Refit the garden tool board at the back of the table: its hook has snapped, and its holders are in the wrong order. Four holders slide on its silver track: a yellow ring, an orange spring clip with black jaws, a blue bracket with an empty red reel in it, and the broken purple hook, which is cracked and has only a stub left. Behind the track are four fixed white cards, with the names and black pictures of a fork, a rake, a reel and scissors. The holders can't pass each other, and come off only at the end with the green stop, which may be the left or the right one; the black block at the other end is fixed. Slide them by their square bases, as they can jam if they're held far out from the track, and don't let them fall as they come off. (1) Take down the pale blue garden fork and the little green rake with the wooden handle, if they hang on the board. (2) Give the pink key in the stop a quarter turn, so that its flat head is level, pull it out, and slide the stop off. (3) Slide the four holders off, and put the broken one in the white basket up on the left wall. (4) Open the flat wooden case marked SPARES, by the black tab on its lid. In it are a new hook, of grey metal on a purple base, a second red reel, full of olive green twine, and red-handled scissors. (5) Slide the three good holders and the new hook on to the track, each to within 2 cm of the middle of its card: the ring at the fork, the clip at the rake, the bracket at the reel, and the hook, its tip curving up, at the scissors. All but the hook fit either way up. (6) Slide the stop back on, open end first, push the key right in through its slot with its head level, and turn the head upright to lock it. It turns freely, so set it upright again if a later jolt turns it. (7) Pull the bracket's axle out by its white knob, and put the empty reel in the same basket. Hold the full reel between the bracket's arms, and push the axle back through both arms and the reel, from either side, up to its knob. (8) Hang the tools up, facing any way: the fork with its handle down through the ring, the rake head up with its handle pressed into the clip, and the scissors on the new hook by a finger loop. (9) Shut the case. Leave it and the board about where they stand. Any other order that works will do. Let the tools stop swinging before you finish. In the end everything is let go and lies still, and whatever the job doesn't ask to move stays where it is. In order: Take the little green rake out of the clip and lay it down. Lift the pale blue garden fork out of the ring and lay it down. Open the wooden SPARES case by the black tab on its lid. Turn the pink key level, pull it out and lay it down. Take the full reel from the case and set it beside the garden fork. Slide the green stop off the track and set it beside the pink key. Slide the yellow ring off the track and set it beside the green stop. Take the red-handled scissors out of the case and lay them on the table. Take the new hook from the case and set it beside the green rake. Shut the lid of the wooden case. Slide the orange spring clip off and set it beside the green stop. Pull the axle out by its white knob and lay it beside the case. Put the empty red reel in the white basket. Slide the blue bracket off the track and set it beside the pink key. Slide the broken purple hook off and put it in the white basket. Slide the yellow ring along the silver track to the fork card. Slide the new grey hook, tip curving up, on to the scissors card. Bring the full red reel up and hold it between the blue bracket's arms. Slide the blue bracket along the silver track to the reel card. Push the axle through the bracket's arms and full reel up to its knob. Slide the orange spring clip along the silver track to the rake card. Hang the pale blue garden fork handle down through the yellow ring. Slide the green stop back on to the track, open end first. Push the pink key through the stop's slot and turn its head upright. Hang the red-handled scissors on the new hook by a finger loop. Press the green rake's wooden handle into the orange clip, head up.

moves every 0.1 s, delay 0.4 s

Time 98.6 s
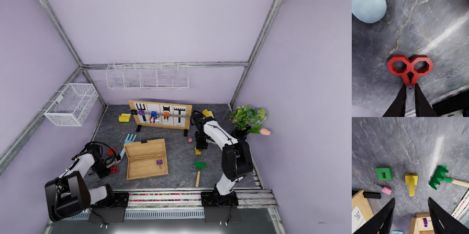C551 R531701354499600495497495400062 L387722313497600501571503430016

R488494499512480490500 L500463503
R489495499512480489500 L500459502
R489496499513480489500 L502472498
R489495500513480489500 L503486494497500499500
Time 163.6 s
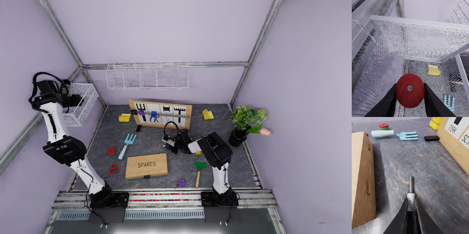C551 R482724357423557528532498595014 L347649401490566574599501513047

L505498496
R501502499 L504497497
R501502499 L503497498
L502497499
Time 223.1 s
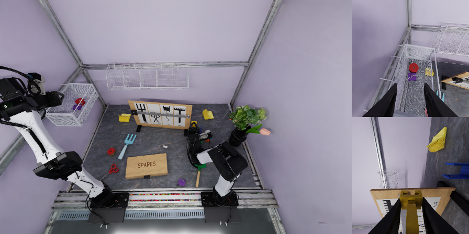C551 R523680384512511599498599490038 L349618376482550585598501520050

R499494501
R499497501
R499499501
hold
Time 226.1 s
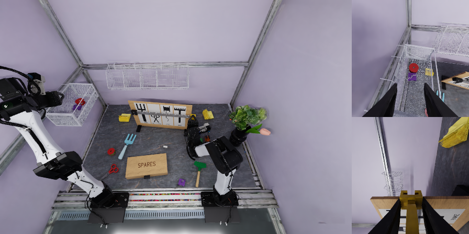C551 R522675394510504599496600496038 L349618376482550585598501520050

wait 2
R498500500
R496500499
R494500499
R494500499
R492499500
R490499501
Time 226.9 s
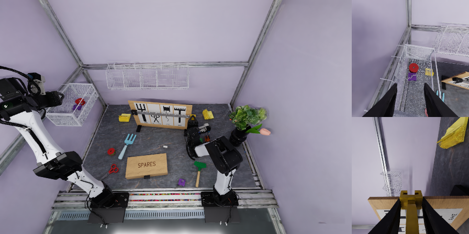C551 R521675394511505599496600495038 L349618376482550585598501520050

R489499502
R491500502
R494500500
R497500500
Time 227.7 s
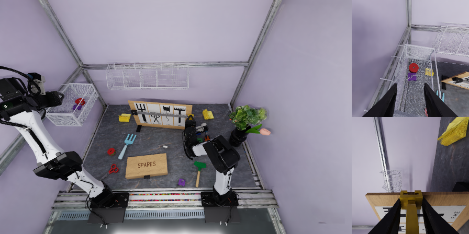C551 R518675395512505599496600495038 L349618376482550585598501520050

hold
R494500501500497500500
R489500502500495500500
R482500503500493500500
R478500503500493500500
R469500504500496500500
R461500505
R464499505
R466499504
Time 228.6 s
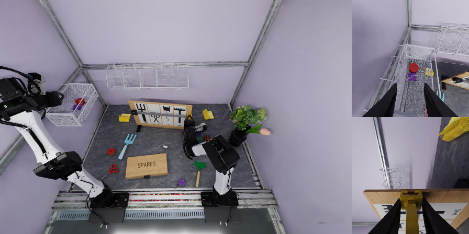C551 R515675395508505600496600495038 L349618376482550585598501520050

R468500504
R472500504
R470500504500503499500
R469500504500503499500
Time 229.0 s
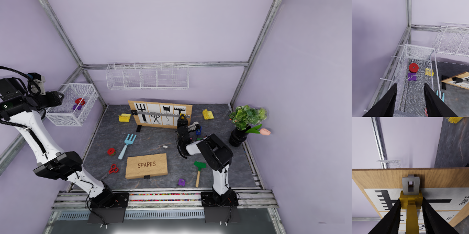C551 R503675396504505600496600495038 L349618376482550585598501520050

R473500504500503499500
R472500504499503499500
R471500504499504499500
R475500504499504499500
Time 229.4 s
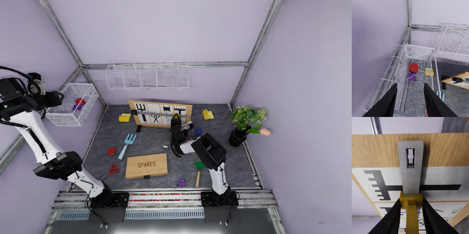C551 R494675397503505600496600496038 L349618376482550585598501520050

R472500504499503499500
R472500504499504499500
R476500504500503499500
R472500504500503499500
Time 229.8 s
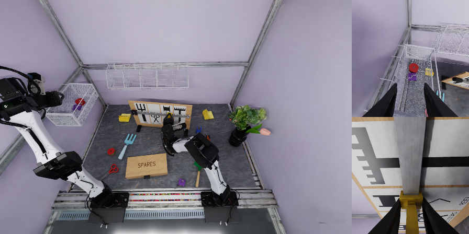C551 R480675399504504600495600496038 L349618376482550585598501520050

R471500505499504499500
R474500504499503499500
R472500505499503499500
R471500505499504499500
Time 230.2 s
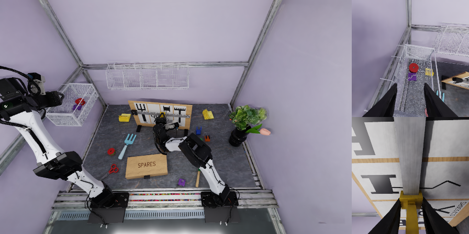C551 R470675400505504600495600496038 L349618376482550585598501520050

R476500504500503499500
R476500504
R476500505499503498500
R469500505499503498500
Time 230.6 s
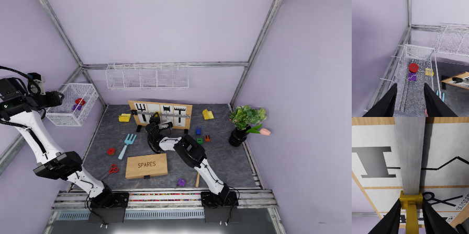C551 R459675402507504600495600496038 L349618376482550585598501520050

R471499505499502498500
R483500504499502498500
R487500503499502498500
R489500503499503498500
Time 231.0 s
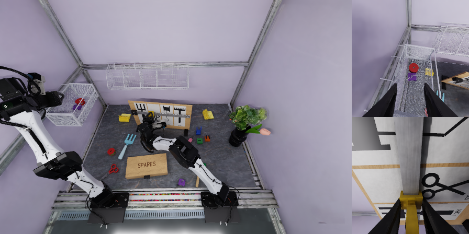C551 R449675403508504600494600497038 L349618376482550585598501520050

R488500504499502498500
R492500503
R492500503
R492500503
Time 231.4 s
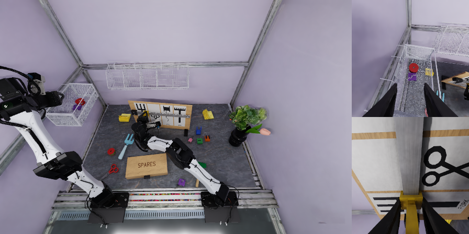C551 R441675404509504600494600496038 L349618376482550585598501520050

R492500503
R492500503
R492500503
R495500503
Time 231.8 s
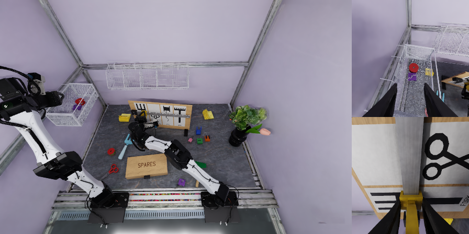C551 R438675404511505599495600496038 L349618376482550585598501520050

R498500502
R501500502
R501500502
R501500502
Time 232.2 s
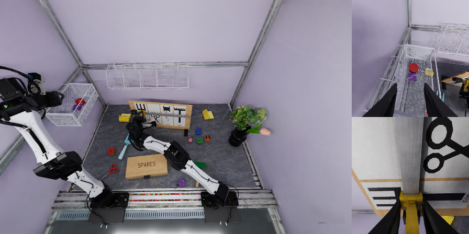C551 R435675405510505599495600496038 L349618376482550585598501520050

R501500502
R501500502
R502500502
R502500502
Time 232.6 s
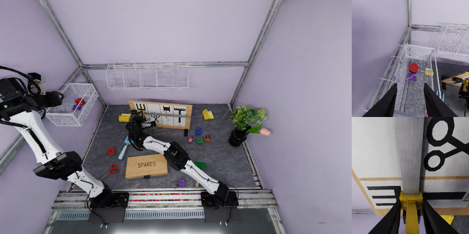C551 R434675405510505599495600496038 L349618376482550585598501520050

R502500502
hold
R501500501500501500525
R500500500500501500525
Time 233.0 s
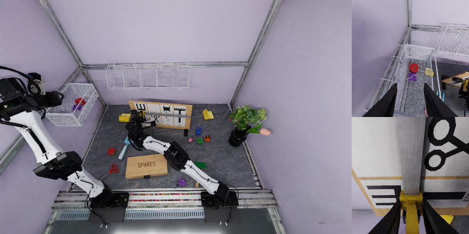C551 R434675405510505599496600496038 L349618376482550585598501520050

R500502500500500500514
R500506500
R500508500
R500508500
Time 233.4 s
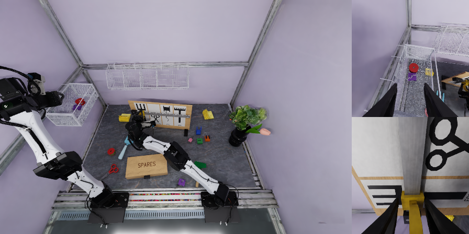C551 R434674405510504599495600496055 L349618376482550585598501520050

R501507500
R501506500
R499503489
R497499479
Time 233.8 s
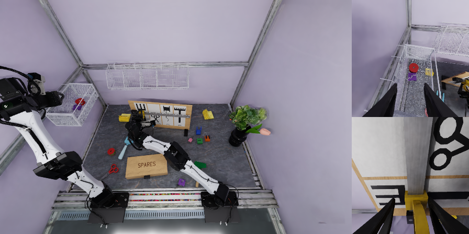C551 R434673405510504599495600497062 L349618376482550585598501520050

R497494467
R495488454
R492488448
R495485453500498496516
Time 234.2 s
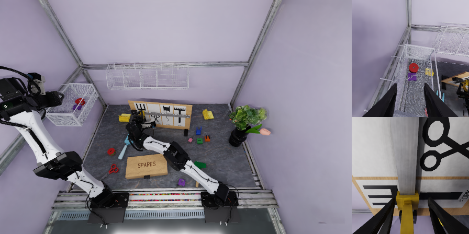C551 R434678405510505599497600495062 L349618376482550585598501520050

R504475464502497492515
R511475474502495486508
R513469482503494485500
R511465484503491484500
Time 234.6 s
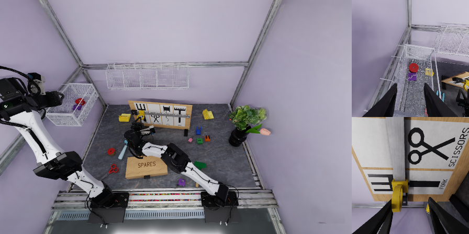C551 R432683392508506599501600494066 L349618376482550585598501520050

R509464485503490484500
R509466485503489483500
R507469485503489482500
R507472484503488481500
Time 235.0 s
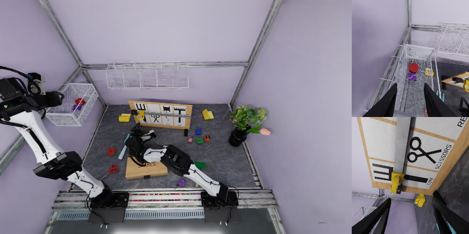C551 R434687383504508600521597491078 L349618376482550585598501520050

R506473484503488481500
R506473483503488480500
R505473483503488481500
R505474482502488481500
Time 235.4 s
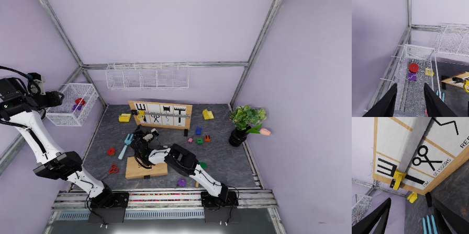C551 R439687378496509599544590494078 L349618376482550585598501520050

R505476481502488480500
R505478481501487479500
R505481480501487478500
R505483480501487478500
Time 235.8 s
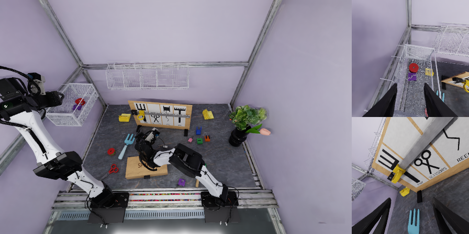C551 R443689373487512598565576499078 L349618376482550585598501520050

R505485480501488478500
R506486480500488477500
R507487480500488477500
R508487480500488477500
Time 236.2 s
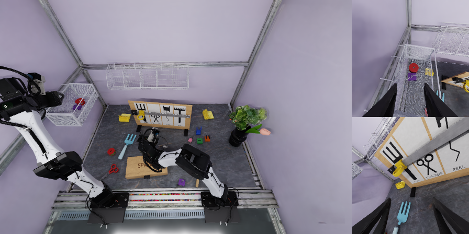C551 R447689367479517596581559507078 L349618376482550585598501520050

R508488480500488477500
R508490480500488476500
R509491480500488476500
R510491480500488476500
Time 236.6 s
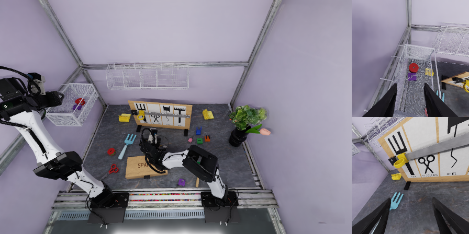C551 R450690362474524594591540515078 L349618376482550585598501520050

R511492479500488476500
R512492479500488476500
R512493479500488476500
R513493479500488476500
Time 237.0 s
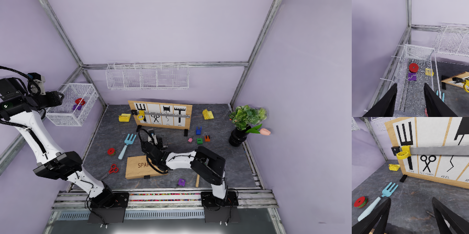C551 R455691356471533590596514526078 L349618376482550585598501520050

R513493480499488477500
R514493479499488477500
R514492479500487478500
R513491479500486480500
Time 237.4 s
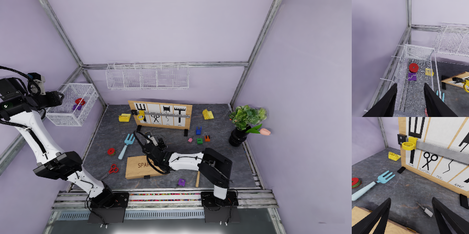C551 R460692351470542586592490537078 L349618376482550585598501520050

R513490480500485481500
R515491480500484482500
R515493479500482482500
R516495477499481483500
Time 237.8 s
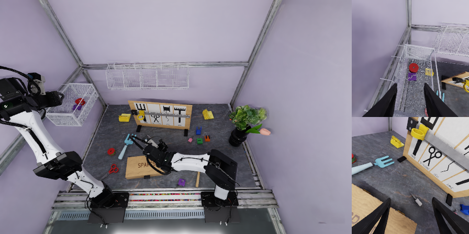C551 R466694345472551581581468548078 L349618376482550585598501520050

R516496477499480484500
R516496477498478485500
R516497477498477486500
R516497478497477487500
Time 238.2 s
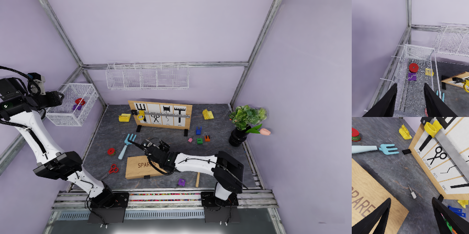C551 R472694340470558576565454561078 L349618376482550585598501520050

R517498478497477487500
R518499478497477487500
R519499478497476487500
R519500477497476487500
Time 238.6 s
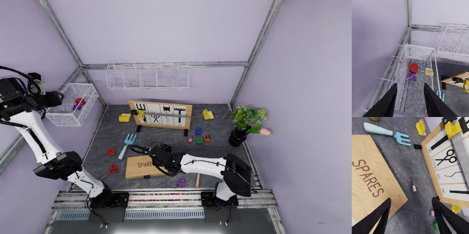C551 R478694334465565567541446574078 L349618376482550585598501520050

R519500477496476487500
R519501476496476487500
R520502476496476487500
R519501477496477488500
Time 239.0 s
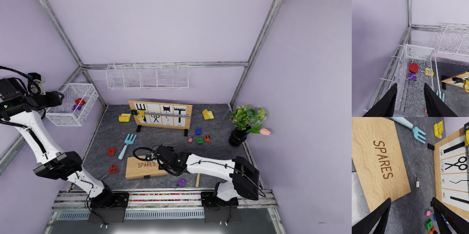C551 R484695330461573556515445582078 L349618376482550585598501520050

R518500479496479490500
R516499481497482491500
R511496486498488495500
R509494488498490496500
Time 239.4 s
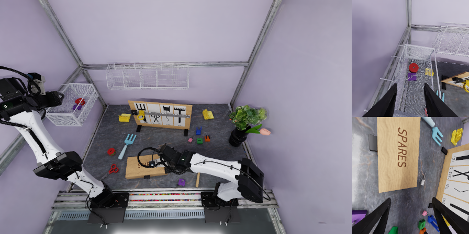C551 R490696326461580545488447584078 L349618376482550585598501520050

R508493490498491497500
R508492490498491498500
R508491490498492498500
R507490490499492498500
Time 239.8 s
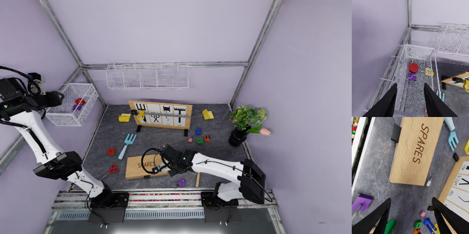C551 R494698322463586536469452582078 L349618376482550585598501520050

R506490492499493499500
R503488494499496501500
R501487496500498502500
R500486498500499503500
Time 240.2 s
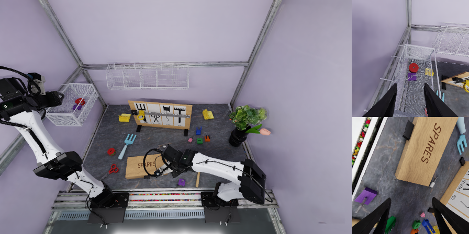C551 R496699320465589531459456580078 L349618376482550585598501520050

R499486498500500504500
R499486498500500504500
R499487499500500504500
R498491500
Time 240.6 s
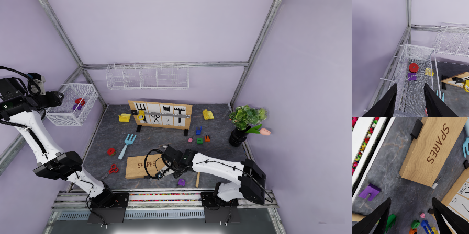C551 R497700319467590528454458578078 L349618376482550585598501520050

R499497500
hold
hold
hold
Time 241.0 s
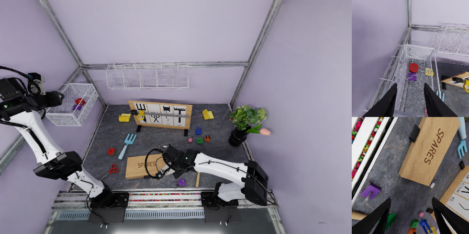C551 R497697319464589528454457578078 L349618376482550585598501520050

hold
R506503495499494495500
R511505489498487491500
R516507483497481487500
R518509481497478486500
R520511479496476484500
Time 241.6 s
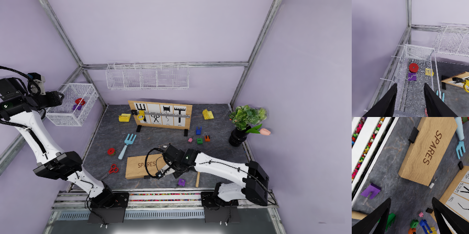C551 R497696319463589528454457578078 L349618376482550585598501520050

R522512478496475483500
R522511477496475483500
R522511476496475483500
R522511475495474483500
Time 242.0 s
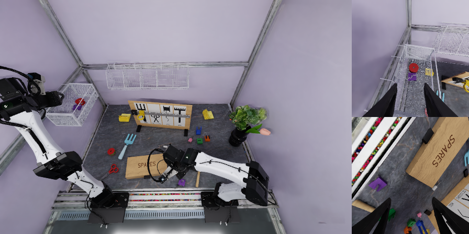C551 R501696316468592521439463570078 L349618376482550585598501520050

R523511476495474482500
R522512478495476483500
R520513480496479485500
R518513484497483487500
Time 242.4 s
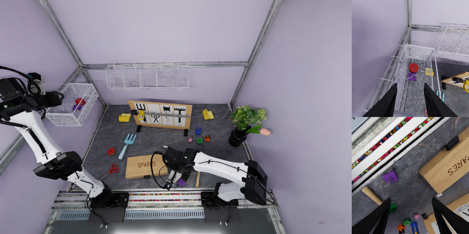C551 R505697312477597512421474555078 L349618376482550585598501520050

R515514489498488490500
R514516492498493492500
R513518494498495493500
R511518495499497493500
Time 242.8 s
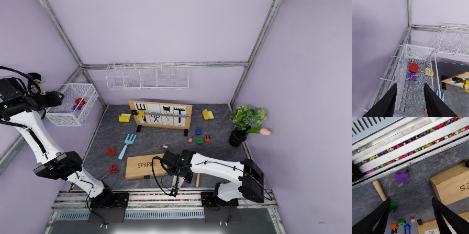C551 R508699308487599505408486537078 L349618376482550585598501520050

R509518496499497494500
R508517496499498495500
R508515496499498495500
R508511496499498495500
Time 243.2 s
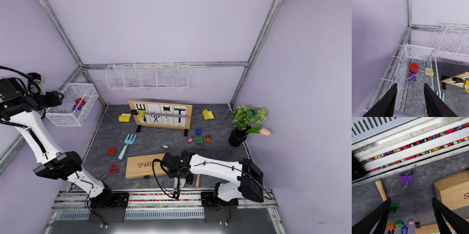C551 R510701307490599503406490531078 L349618376482550585598501520050

R508510496499498495500
R508509496499498495500
R508509496499498495500
R509509496499498495500
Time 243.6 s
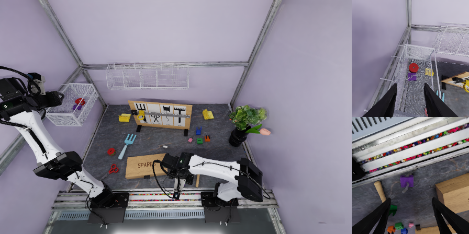C551 R510704307491600503405491531078 L349618376482550585598501520050

R508508496499498496500
R506505498500499497500
R503502499
hold
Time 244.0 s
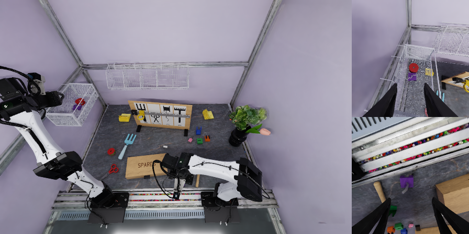C551 R510704307492600503405491531078 L349618376482550585598501520050

hold
hold
hold
R501509500
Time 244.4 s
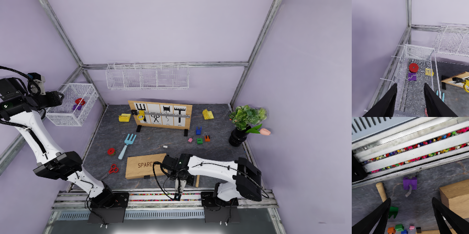C551 R511706306495600502405494529078 L349618376482550585598501520050

R501519500
R500524500
R497522502
R493517503502500504500
R491510504502500504500
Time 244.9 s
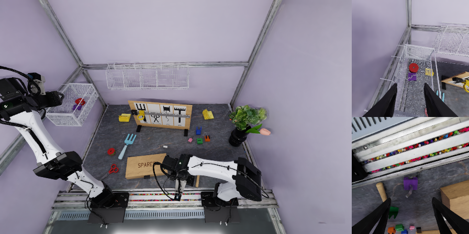C551 R512707306496600502405495529078 L349618376482550585598501520050

R492508504502500504500
R492507503502500503500
R495509502
R495509502
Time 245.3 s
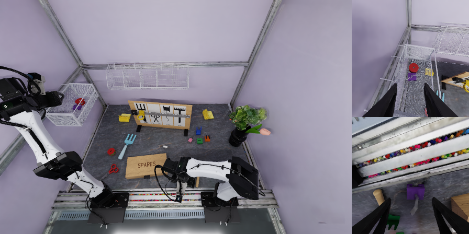C551 R514714305498600501404498529078 L349618376482550585598501520050

R496509502
R495509502
R495506502
R495503502
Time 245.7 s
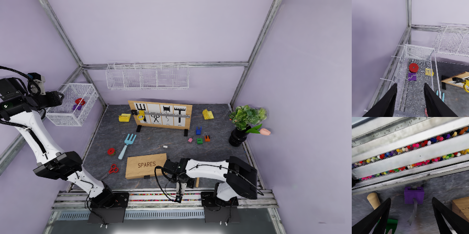C551 R513717305497600503404496529078 L349618376482550585598501520050

R495500502
R496500502501500502494
R497500501500500502494
R497500501500500501488
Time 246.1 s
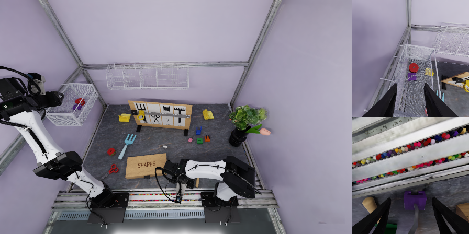C551 R513720305497600503404496529078 L349618376482550585598501520050

R498499501500500501488
R498499501500500501488
R498499500500500501488
R498499500500500501488
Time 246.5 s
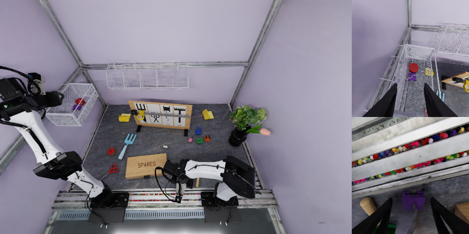C551 R512720306496600503404495529070 L349618376482550585598501520050

R499499500500500500488
R499499500500500500488
R499499500500500500488
R499499500500500500488
